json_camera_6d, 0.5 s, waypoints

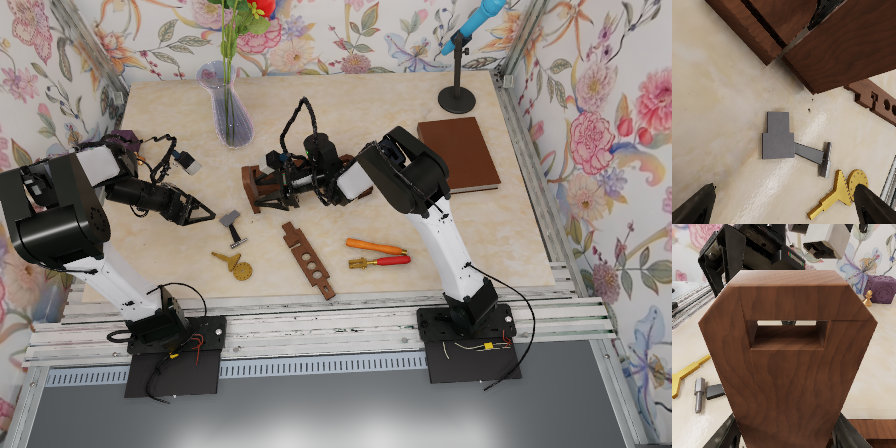R -184 -75 912, -97 24 9, -17 -87 46, 56. L -311 -32 889, 70 22 68, 62 27 -73, 93. Camera 829, -1 -47 -88
{"right": {"position": [-0.184, -0.075, 0.912], "rotation": [-0.188, -0.434, -0.881, -0.171, -0.869, 0.465], "gripper": 0.056}, "left": {"position": [-0.311, -0.032, 0.889], "rotation": [0.349, -0.936, -0.053, 0.622, 0.273, -0.734], "gripper": 0.093}}

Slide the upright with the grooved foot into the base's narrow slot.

{"right": {"position": [-0.183, -0.076, 0.914], "rotation": [-0.212, -0.445, -0.870, -0.164, -0.862, 0.480], "gripper": 0.015}, "left": {"position": [-0.311, -0.032, 0.889], "rotation": [0.348, -0.936, -0.054, 0.621, 0.273, -0.734], "gripper": 0.094}}
